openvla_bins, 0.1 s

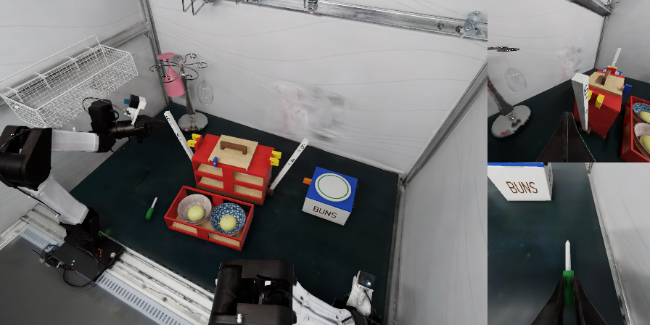R 285 361 696, 35 -6 94, 91 28 -32, 15. L -284 -134 925, 94 -18 29, 33 69 -65, 0. Camera 817, 0 -68 -73

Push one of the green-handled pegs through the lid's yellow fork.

121 119 131 125 123 130 0 128 128 128 128 128 128 0
